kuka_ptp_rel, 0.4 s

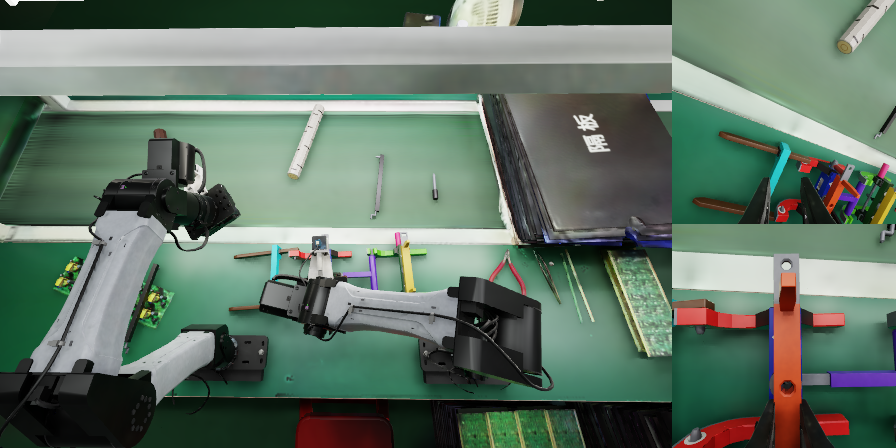R joints 77 103 66 -46 29 73, 156 41 70, 50 -1 -87, 3 -100 4, 18. L joints 0 72 63 -62 11 -31, 268 239 179, 32 -19 -93, 44 -84 32, 23. Camera 3 5 773, 38 2 -92, 1 -100 -2

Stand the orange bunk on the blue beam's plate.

R: PTP_REL {A1 0.03, A2 0.08, A3 -0.01, A4 0.02, A5 0.00, A6 0.03}
R: GRIP(0.0)
L: GRIP(24.1)
